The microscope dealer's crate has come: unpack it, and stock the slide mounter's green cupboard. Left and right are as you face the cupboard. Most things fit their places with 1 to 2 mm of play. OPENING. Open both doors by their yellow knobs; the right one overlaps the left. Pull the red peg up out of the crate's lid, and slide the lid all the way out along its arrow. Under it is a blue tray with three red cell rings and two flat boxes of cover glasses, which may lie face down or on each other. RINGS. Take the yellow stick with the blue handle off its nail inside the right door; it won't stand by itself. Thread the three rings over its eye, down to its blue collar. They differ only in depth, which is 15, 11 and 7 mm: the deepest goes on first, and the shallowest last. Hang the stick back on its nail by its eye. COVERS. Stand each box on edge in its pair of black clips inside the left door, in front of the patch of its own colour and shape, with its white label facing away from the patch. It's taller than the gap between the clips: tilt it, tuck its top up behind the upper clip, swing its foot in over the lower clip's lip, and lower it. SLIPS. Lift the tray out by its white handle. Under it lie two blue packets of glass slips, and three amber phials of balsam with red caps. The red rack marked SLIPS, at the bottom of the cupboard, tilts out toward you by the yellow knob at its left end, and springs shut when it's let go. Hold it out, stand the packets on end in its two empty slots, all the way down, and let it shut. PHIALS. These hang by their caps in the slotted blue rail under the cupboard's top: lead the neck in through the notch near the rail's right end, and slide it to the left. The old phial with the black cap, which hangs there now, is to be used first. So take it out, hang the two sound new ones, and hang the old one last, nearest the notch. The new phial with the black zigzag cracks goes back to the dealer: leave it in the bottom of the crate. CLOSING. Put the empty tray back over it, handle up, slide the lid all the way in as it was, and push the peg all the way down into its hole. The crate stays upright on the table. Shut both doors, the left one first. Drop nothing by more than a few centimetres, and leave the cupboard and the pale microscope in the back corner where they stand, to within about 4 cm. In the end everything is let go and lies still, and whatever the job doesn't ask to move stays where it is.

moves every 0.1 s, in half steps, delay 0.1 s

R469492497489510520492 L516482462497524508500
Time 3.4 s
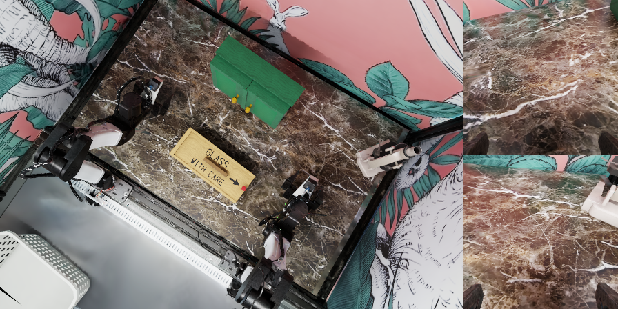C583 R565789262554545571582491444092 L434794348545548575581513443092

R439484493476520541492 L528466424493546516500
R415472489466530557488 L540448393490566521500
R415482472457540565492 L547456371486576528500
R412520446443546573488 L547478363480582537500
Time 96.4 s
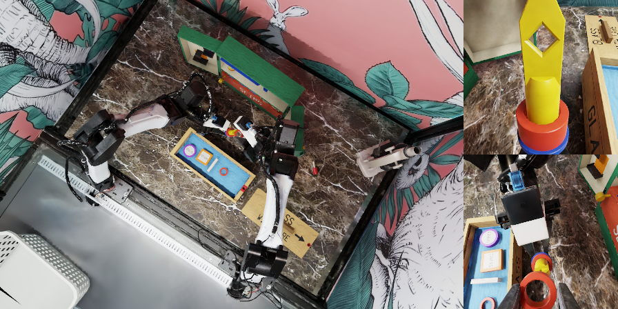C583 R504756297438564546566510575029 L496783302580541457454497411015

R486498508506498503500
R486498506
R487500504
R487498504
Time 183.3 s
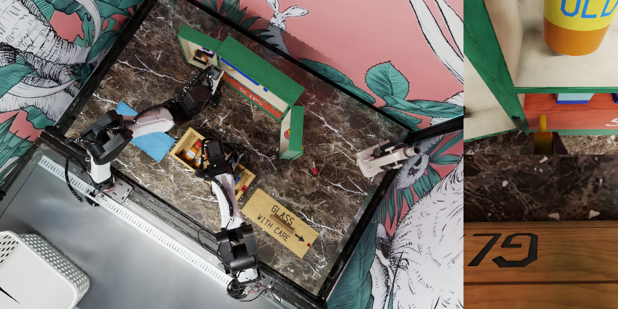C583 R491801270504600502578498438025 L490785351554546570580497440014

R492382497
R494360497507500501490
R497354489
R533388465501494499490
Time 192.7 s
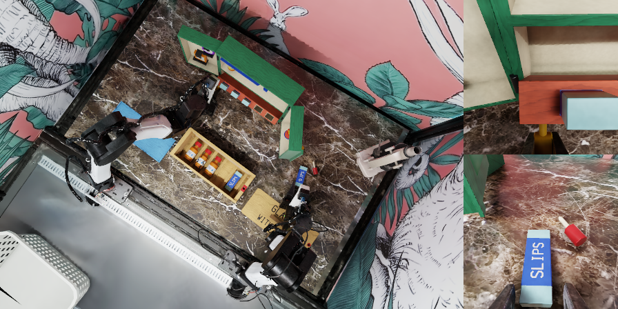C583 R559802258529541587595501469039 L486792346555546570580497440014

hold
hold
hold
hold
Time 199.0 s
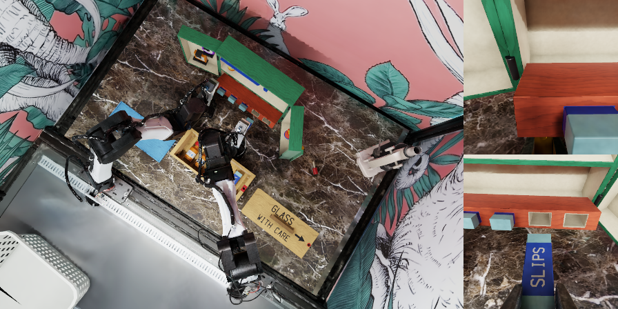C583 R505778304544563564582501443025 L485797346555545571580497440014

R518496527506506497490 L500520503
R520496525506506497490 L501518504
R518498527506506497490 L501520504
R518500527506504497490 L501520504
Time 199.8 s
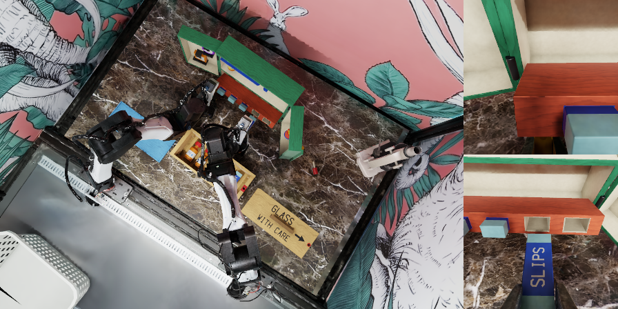C583 R508780306546563563581500441025 L485797346555545571580497440014

R507490521508502497490 L499520504
R508490520507502499490 L499518504
R508490517507502499490 L499518504
R507492513 L499518504
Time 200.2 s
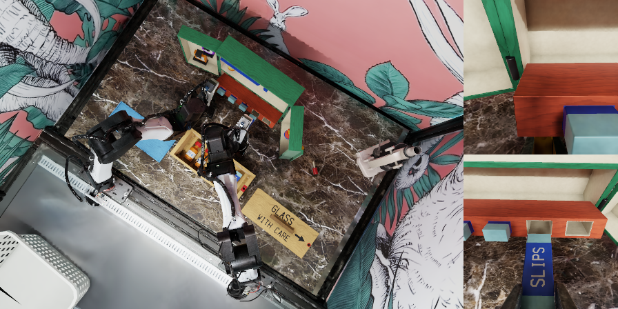C583 R508780308546562564581501441025 L485797346555544571580497440014

R504494507 L499518504
L500518506
L499518504
L499518504
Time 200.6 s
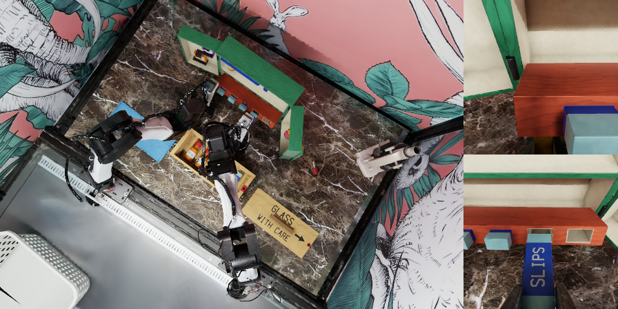C583 R509779309546560565581502441025 L485797346555544571580497440014

L500518506
L500518506
R501504501 L500518506
R501504504501502499490 L500518506
R503506506 L499518504
R503506506 L500518506
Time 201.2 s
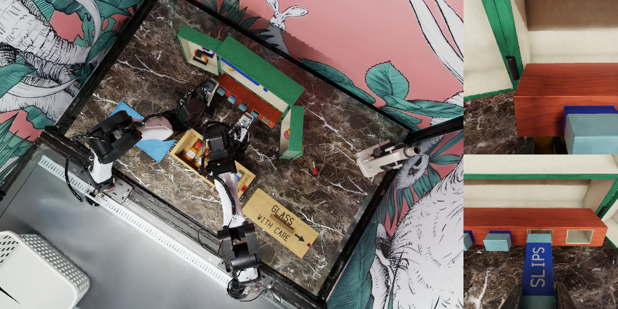C583 R509779309547560565580501440025 L485797346555544571580497440014

R503504506 L499518504
R504502504 L500518506
R506500506 L499518504
R506502506 L500518506
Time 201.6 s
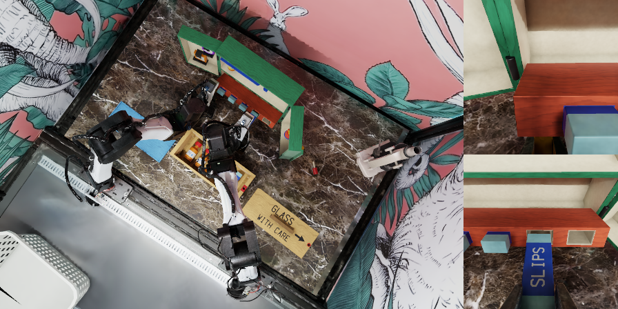C583 R509780310548560565580501440025 L485797346555544571580497440014

R500506503 L499518504
R494510500 L500518506
R492512497 L500518506
R492516494 L500518506
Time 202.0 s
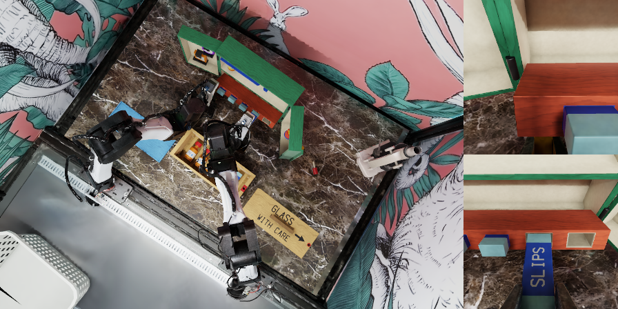C583 R510781310548559565580502440025 L485797346555544571580497440014

R496514493 L499518504
R497514492 L500518506
R497514492 L499518504
R497514492 L499518504
R497514492 L500518506
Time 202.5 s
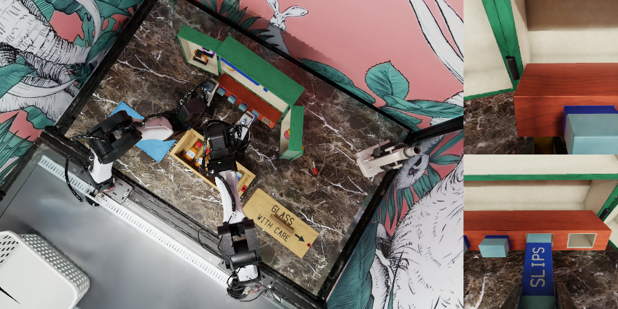C583 R510781310548559565580502440025 L485797346555544571580497440014

R496512493 L499518504
R497508494 L500518506
R496508496 L500518506
R496508496 L499518504
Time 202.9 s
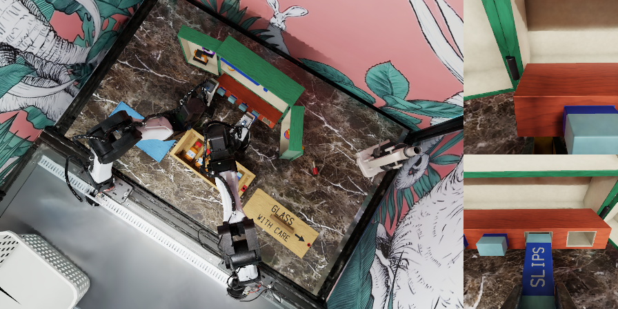C583 R510782310548559565579502439025 L485797346555544571580497440014

R496508496 L499518504
R496506496 L499518504
R497506497 L499518504
R497508497 L500518506
R497506497 L500518506
R497506497 L499518504
R499506496 L499518504
R499506496 L499518504
R497506497 L499518504
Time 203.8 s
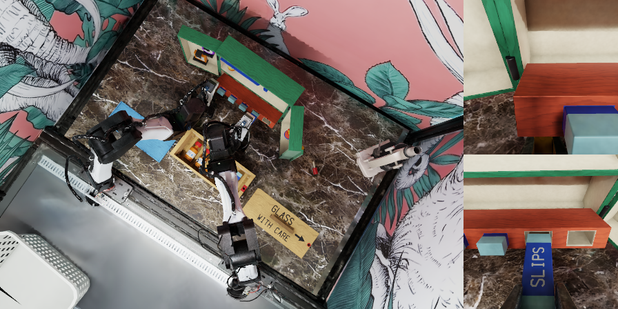C583 R510782310548558565579502439025 L485797346555544571580497440014

R497506497 L499518504
R503508500493498501490 L499518504
R507508504492500503490 L499518504
R508506508487500507490 L499518504
R513504513483500511490 L500518506
R513504513482498513490 L499518504
R514504511480498514490 L499518504
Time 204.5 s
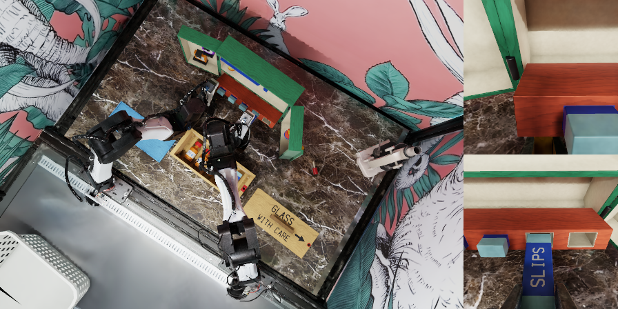C583 R510781311547563561579500439025 L485797346555544571580497440014

R514506514479498516490 L500518506
R516508518479498516490 L499518504
R518512521482498516490 L499518504
R524514524486498514490 L499518504
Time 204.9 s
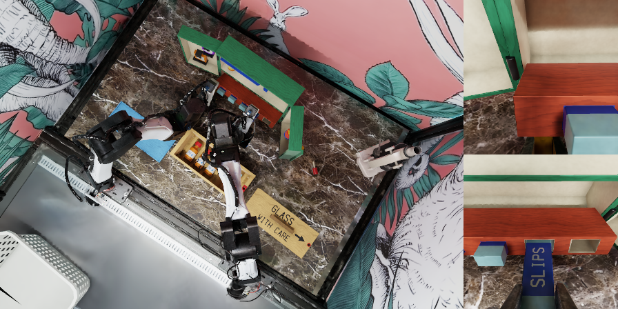C583 R512780314543572555579500438025 L485797346555544571580497440014

R523516523490498510490 L500518506
R518516521492496508490 L500518506
R517516520494496506490 L500518506
R517516520494498506490 L500518506
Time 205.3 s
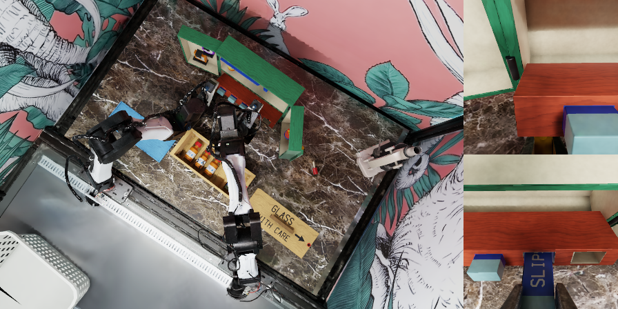C583 R514782317540575552579500438025 L485797346555544571580497440014

R518516518494498506490 L500518506
R520516520494498506490 L499518504
R517514517496498504490 L500518506
R513512513 L500518506
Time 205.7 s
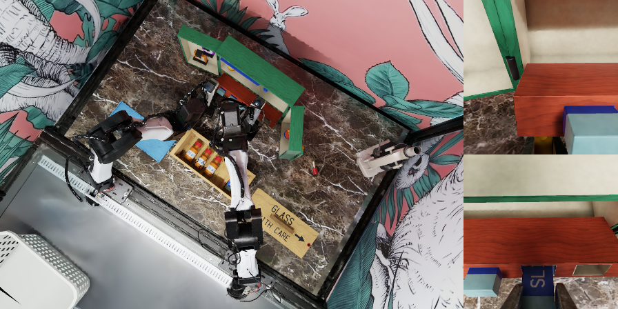C583 R516783319539577551579501438025 L485797346555544571580497440014

R510510507 L499518504
R507508504 L499518504
R507508504 L499518504
R507508504 L499518504
R507508504 L499518504
R506508503 L499518504
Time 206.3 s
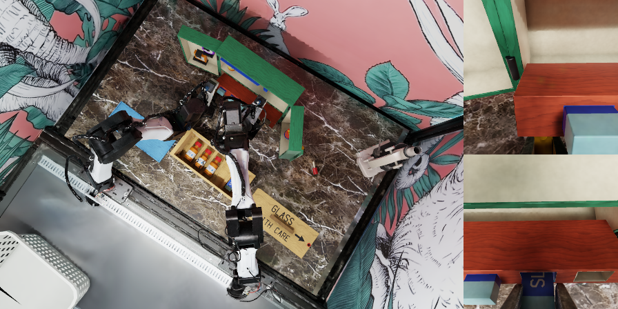C583 R517783320539577551579501438025 L485797346555544571580497440014

R504506501 L499518504
R503504500 L499518504
R501504499 L500518506
L499518504
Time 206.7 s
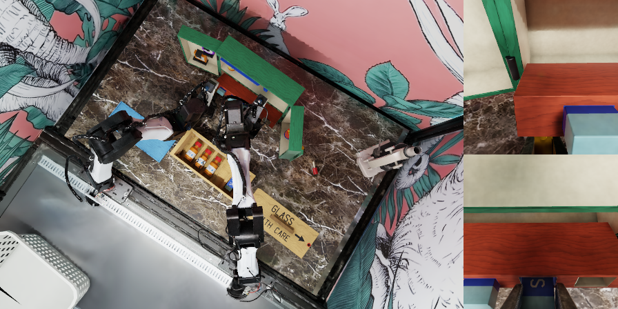C583 R517784320538577551579501439025 L485797346555544571580497440014

L499518504
L499518504
L500518506
L499518504
R501502499499500499514 L499518504
R501502499499500499513 L499518504
R500502500500500500509 L499518504
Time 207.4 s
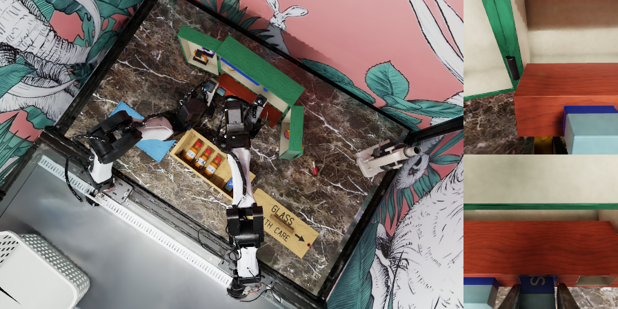C583 R517785319537579549580500439032 L485797346555544571580497440014

R501482507507500499500 L500518506
R501470513510502499500 L500518506
R501470513511502500500 L499518504
R484448490511500500500 L499518504
R468428467510500501500 L500518506
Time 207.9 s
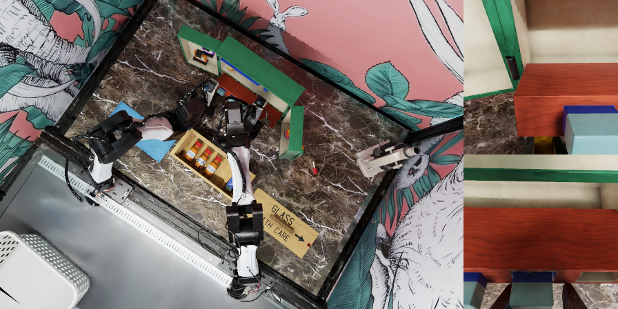C583 R517788318537581547580498440037 L485797346555544571580497440014

R463424441501502504500 L499518504
R458426426497502508500 L499518504
R468446425490504510500 L500518506
R476474411480504514500 L500518506
